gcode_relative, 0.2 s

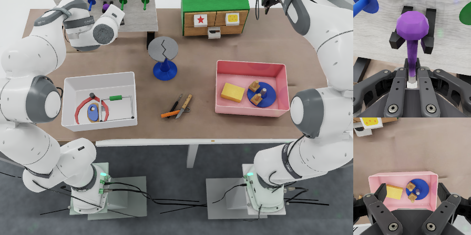R 547 -395 356, 6 -2 -100, -11 -99 2, 88. L 675 301 185, 76 15 -63, 19 -98 -1, 13. Camera -192 -12 1110, 38 1 -92, 0 -100 -1

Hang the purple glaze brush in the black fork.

T2 G91 G1 X0.5 Y0.0 Z0.0 A0.0 B0.0 C0.0 S0.0
